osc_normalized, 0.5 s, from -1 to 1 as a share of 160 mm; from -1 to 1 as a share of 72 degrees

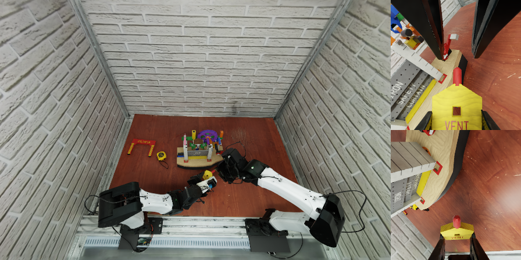R 224 -70 157, 34 41 -84, -64 -56 -53, 30. L 207 -7 112, 77 -54 -35, -64 -56 -53, 51. Camera -107 56 915, 62 -1 -79, 1 -100 2

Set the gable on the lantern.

[0.062, 0.062, -0.129, 0.000, -0.007, -0.007, 0.34, 0.000, 0.000, 0.000, 0.000, 0.000, 0.000, 0.77]
